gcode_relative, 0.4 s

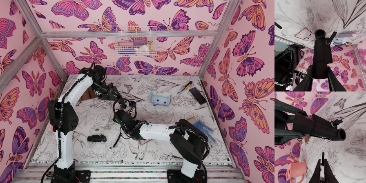R 319 65 134, 76 43 -48, -5 -70 -71, 7. L 387 64 188, -15 -74 -66, 97 -25 6, 30. Camera -116 -51 884, 62 0 -78, 0 -100 -1

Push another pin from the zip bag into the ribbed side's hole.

T1 G91 G1 X12.8 Y-6.0 Z3.0 A0.0 B-0.1 C-0.2 S0.0
T2 G91 G1 X0.0 Y0.0 Z0.0 A0.0 B0.0 C0.0 S0.0
